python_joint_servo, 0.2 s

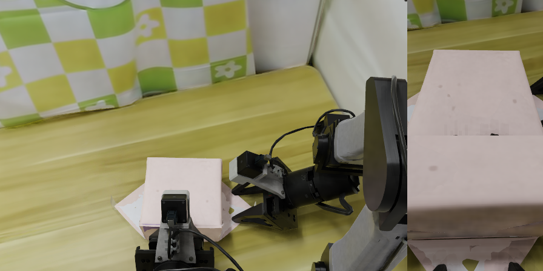R joints -20 89 26 -30 -55 -95, 204 -151 14, 24 79 -57, 95 -30 -2, 48. L joints -88 84 30 -1 -60 -53, 161 -40 85, 88 -25 -39, -27 -96 1, 24. Camera -125 0 726, 55 -15 -82, -26 -97 0
right.servo_j([-0.352, 1.554, 0.445, -0.531, -0.957, -1.653])
right.gripper.move(0.048)
left.servo_j([-1.536, 1.465, 0.527, -0.022, -1.053, -0.918])
left.gripper.move(0.024)

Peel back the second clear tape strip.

right.servo_j([-0.347, 1.563, 0.440, -0.536, -0.894, -1.663])
left.servo_j([-1.574, 1.466, 0.515, -0.062, -1.051, -0.951])
